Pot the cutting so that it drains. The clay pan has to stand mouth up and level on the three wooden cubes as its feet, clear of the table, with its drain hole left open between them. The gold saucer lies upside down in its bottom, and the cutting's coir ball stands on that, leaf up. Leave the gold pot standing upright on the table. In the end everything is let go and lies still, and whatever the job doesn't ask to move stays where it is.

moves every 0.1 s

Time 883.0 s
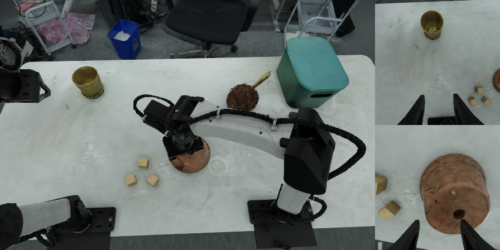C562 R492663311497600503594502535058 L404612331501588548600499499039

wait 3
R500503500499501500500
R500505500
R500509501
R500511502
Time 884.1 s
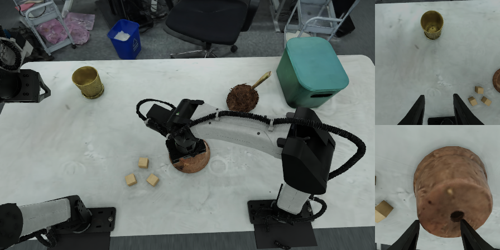C562 R494666309500600502594500535058 L404612331501588548600499499039

R491511507501501503500
R492510507
R492510506
R492511506
R492510506
R492510506
R492511506
R492511506
R492510506
R493504505
R495499504
R496493503
R496487502
R497481501
R498476501
R494482503502501502500
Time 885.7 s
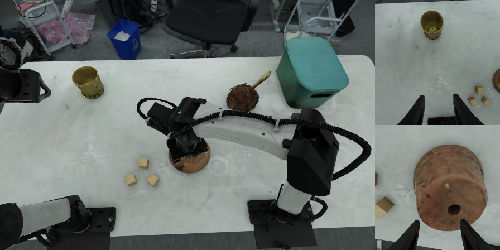C562 R495663309499600501594500535058 L404612331501588548600499499039

R491489506
R490497507
R489500506
R488502507
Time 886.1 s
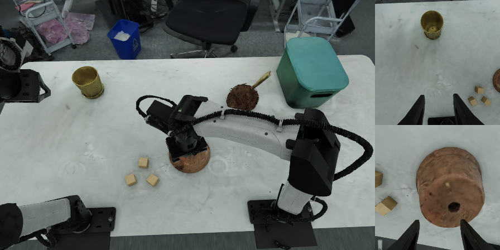C562 R495662309498600502594501535058 L404612331501588548600499499039

R486505508
R486506508
R487507508
R488508507
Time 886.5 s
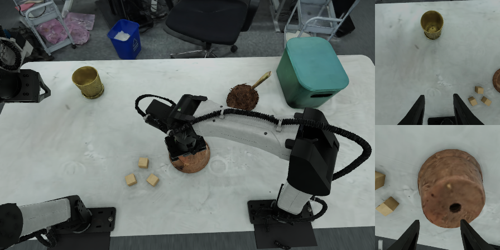C562 R494662310498600502594501535058 L404612331501588548600499499039

R489507507
R489506507
R489506507
R491506506
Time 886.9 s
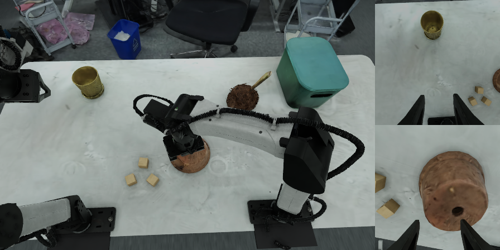C562 R492663310499600502594501535058 L404612331501588548600499499039

R493503504
R495501503
R495499503
R497499502
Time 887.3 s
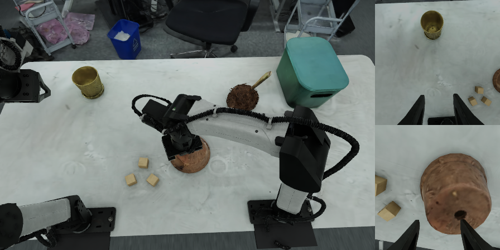C562 R491663311498600502594501534058 L404612331501588548600499499039

R498500501
hold
hold
hold
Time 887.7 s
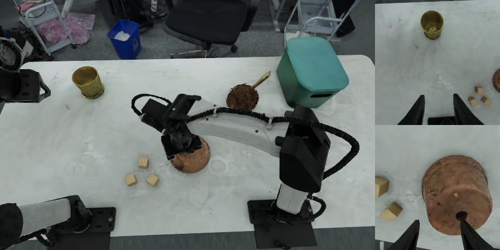C562 R491663311497600502594502534058 L404612331501588548600499499039

hold
R501502501
R502504502500499500500
R502508502
R502511501
R503514500
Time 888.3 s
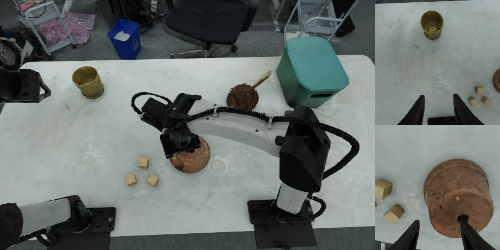C562 R489663312495600504594504534058 L404612331501588548600499499039

R506517498
R507518497499498497500
R507518497499498497500
R507515498499498498500
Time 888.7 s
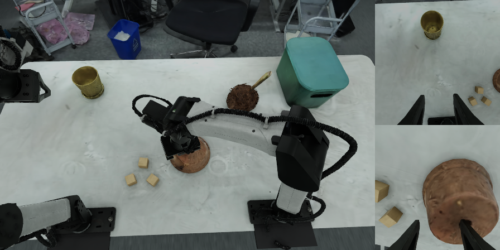C562 R490666312495600503594503533058 L404612331501588548600499499039

R507512498499498498500
R507511497499498498500
R507511497499498498500
R507511497499498498500
R507511498499498498500
R507511497499498498500
R507511498499498498500
R507511498499498498500
R506505498499498498500
R505499498499498498500
R504493498499498498500
R502487499
R502482499
